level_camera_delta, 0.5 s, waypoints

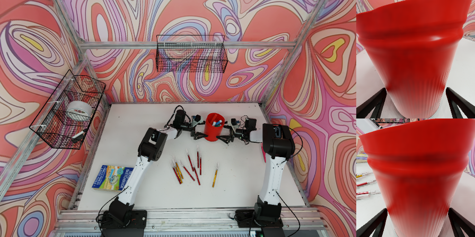R 256 823 578, -96 12 24, 25 0 97, 92. L 173 826 591, 99 12 -9, -9 2 -100, 91. Camera 881, 0 77 63, 100 0 0

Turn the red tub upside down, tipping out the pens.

R498508501497502499501 L505513500497498502501
